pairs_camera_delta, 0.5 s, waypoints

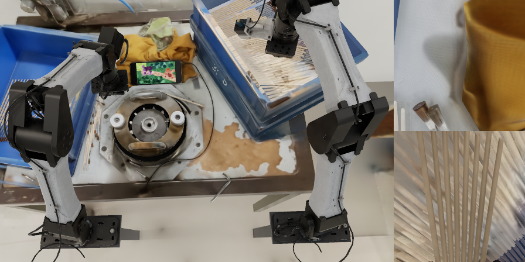R 212 -219 787, 13 8 99, 24 -97 4, 46. L -258 -122 958, -11 24 97, 99 -10 14, 26. Camera 877, 0 -34 -94

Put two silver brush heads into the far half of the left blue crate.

R: position x=+0 y=+1 z=+1 rotation rx=-0.4 ry=+0.1 rz=+0.0 grip=+10 | L: position x=-1 y=+0 z=+1 rotation rx=+0.3 ry=-0.3 rz=+0.1 grip=-11
